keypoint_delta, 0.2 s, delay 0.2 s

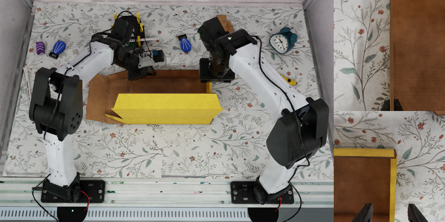R 153 748 361, 0 99 14, 100 0 0, 44. L -42 816 414, 67 75 1, 0 2 -100, 3. Camera 867, 1 95 31, 100 -1 0

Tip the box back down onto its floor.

R500534498508501500496499500 L501498499501500503501500494
